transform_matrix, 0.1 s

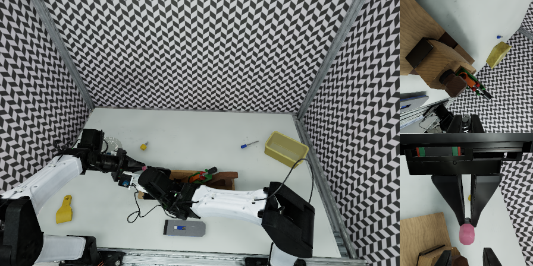R 244 133 176, 69 55 -48, 69 -27 68, 31. L 283 171 153, 25 -80 -55, 68 -26 68, 10. Camera -110 -51 817, 65 2 -76, 4 -100 1
right matrix: -0.243 0.686 0.686 0.244 0.790 -0.271 0.550 0.133 0.563 0.675 -0.477 0.176; gripper: 0.031
left matrix: 0.689 0.681 0.249 0.283 0.545 -0.260 -0.797 0.171 -0.478 0.685 -0.550 0.153; gripper: 0.010

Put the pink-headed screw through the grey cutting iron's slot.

right matrix: -0.237 0.692 0.682 0.251 0.790 -0.270 0.550 0.139 0.565 0.669 -0.483 0.170
left matrix: 0.689 0.681 0.249 0.282 0.545 -0.260 -0.797 0.171 -0.478 0.685 -0.550 0.153; gripper: 0.000
